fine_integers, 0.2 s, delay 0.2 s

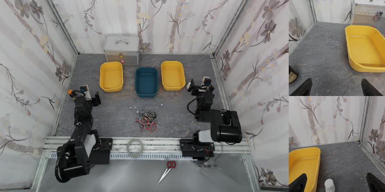R 353 -335 159, 99 -11 -8, -11 -99 -6, 96. L 285 353 117, 92 11 -37, 13 -99 4, 82. Camera -193 6 963, 48 1 -88, 1 -100 0
35329,-33513,15918,22770,-1911,21063,9580,28459,35256,11728,-25556,-2003,-17438,8180

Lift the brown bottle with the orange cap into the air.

35329,-33513,15919,22770,-1911,21063,9580,26748,44542,6672,-24893,-2443,-16977,7184
